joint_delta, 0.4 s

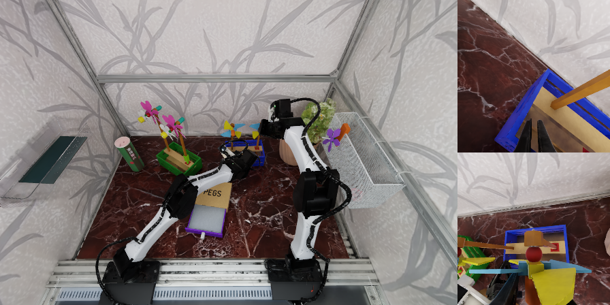R joints 6 111 109 -44 -13 16, 521 -219 257, 65 28 -71, 3 -94 -34, 32. L joints -49 153 132 -27 -57 -74, 511 -67 93, 87 28 -41, 46 -76 46, 4. Camera -134 -61 878, 65 0 -76, -1 -100 0

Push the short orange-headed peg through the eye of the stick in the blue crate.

R496394371523495498519 L472425456420496482501
